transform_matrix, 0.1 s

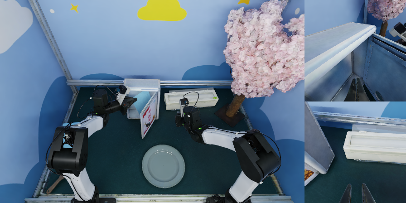R 435 -116 127, 85 17 -50, 20 -98 0, 17. L 456 135 220, 53 -83 -17, -84 -54 -1, 1. Camera -125 56 895, 64 -2 -76, -1 -100 1
right matrix: 0.487 0.198 0.851 0.435 0.096 -0.980 0.173 -0.116 0.868 -0.003 -0.496 0.127; gripper: 0.017
left matrix: 0.087 -0.841 0.534 0.456 -0.147 -0.541 -0.828 0.135 0.985 -0.006 -0.171 0.220; gripper: 0.001

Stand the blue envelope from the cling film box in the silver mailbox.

right matrix: 0.481 0.191 0.855 0.407 0.083 -0.981 0.173 -0.100 0.873 -0.012 -0.488 0.142; gripper: 0.006
left matrix: 0.097 -0.840 0.534 0.467 -0.119 -0.542 -0.832 0.132 0.988 0.017 -0.152 0.211; gripper: 0.000
